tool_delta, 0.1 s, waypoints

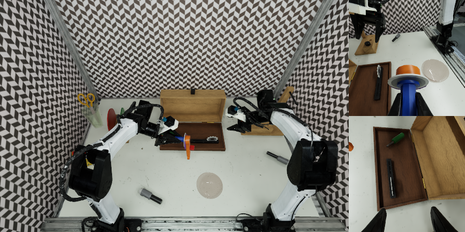R 252 704 532, -67 68 30, 18 -25 95, 60. L 6 666 419, 92 37 -14, -16 3 -99, 21. Camera 879, -1 77 63, 100 2 0

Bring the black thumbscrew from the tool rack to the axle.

R370550477527424498499 L499499500500500500479
